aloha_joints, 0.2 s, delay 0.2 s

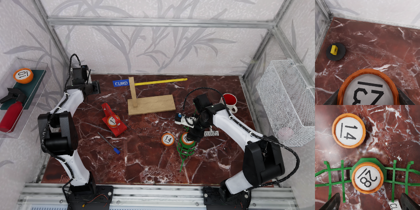R joints 22 89 63 -53 -13 -49, 274 -155 106, 10 29 -95, 95 -31 1, 83. L joints 7 107 81 -21 -2 -3, 506 371 154, 68 11 -72, 17 -99 1, 68. Camera -146 6 945, 57 0 -82, 2 -100 1
[0.123, 1.862, 1.417, -0.359, -0.029, -0.051, 0.71, 0.379, 1.555, 1.100, -0.920, -0.233, -0.863, 0.86]

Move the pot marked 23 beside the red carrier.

[0.054, 1.681, 1.549, -0.648, -0.090, -0.101, 0.60, 0.379, 1.555, 1.100, -0.920, -0.233, -0.863, 0.87]
